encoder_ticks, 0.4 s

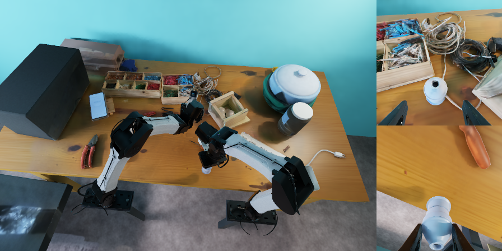R joints 46 86 60 -62 -7 21, 167 -110 99, -5 12 -99, 41 -90 -13, 38. L joints -43 129 84 9 -29 -20, 483 -27 77, 86 -12 -50, -15 -99 0, 68. Camera -133 -33 935, 50 3 -86, 8 -100 2
2569,3026,2732,1348,1973,2290,38,1557,3515,3005,2154,1713,1825,68

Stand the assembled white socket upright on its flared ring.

2565,3043,2742,1327,2048,2301,32,1557,3514,3004,2160,1709,1827,68
